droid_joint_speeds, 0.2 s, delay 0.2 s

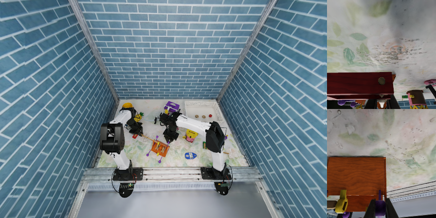R joints 51 116 98 -75 -16 78, 195 22 99, -26 14 -95, -45 -89 -1, 16. L joints 0 100 71 -73 22 -62, 261 240 87, -18 -37 -91, 90 -44 0, 15. Camera -138 74 864, 65 -1 -76, -1 -100 1

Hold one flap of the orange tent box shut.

[0.00, -0.01, -0.01, 0.00, 0.00, 0.00, 0.89, -0.13, -0.07, -0.07, 0.05, 0.00, -0.14, 1.00]
